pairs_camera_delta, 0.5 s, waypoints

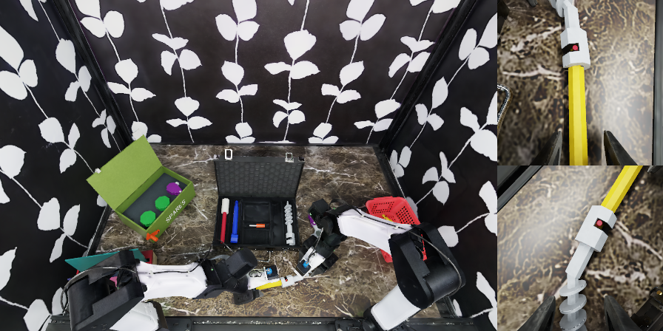R 187 324 849, -35 79 51, -67 -59 45, 45. L 29 374 817, 57 45 68, 16 76 -63, 41. Camera 893, 1 -64 -77

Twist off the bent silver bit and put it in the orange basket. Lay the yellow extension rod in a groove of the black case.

R: position x=+3 y=+15 z=+11 rotation rx=-0.3 ry=+0.7 rz=-1.4 grip=+1 | L: position x=-3 y=+3 z=+9 rotation rx=+1.0 ry=-1.3 rz=-0.2 grip=+1
